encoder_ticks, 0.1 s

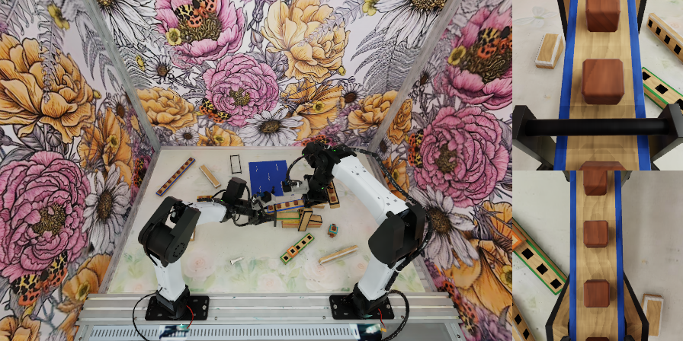R joints 24 103 101 -83 -10 -66, 305 -136 178, -1 19 -98, 100 1 -1, 31. L joints -29 106 54 11 52 35, 305 -17 91, 2 -91 -41, -100 -3 0, 47. Camera -124 54 866, 64 -1 -77, -1 -100 1
2323,3225,3199,1098,1933,1296,31,1717,3256,2657,2173,2635,2442,47

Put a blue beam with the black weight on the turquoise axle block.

2323,3225,3199,1098,1933,1296,0,1715,3260,2648,2183,2631,2451,2
